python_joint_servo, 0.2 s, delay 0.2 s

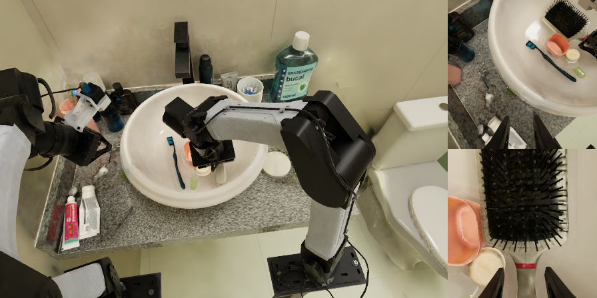R joints 42 102 71 -51 20 38, 296 -38 83, 32 -16 -93, 2 -98 18, 46. L joints 12 69 65 -62 25 43, 276 214 216, 45 -34 -83, -60 -80 0, 28. Camera -120 -2 720, 57 -7 -82, -13 -99 0
right.servo_j([0.737, 1.785, 1.236, -0.886, 0.344, 0.665])
right.gripper.move(0.046)
left.servo_j([0.202, 1.209, 1.136, -1.083, 0.442, 0.757])
left.gripper.move(0.028)

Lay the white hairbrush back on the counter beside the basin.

right.servo_j([0.740, 1.790, 1.219, -0.883, 0.346, 0.655])
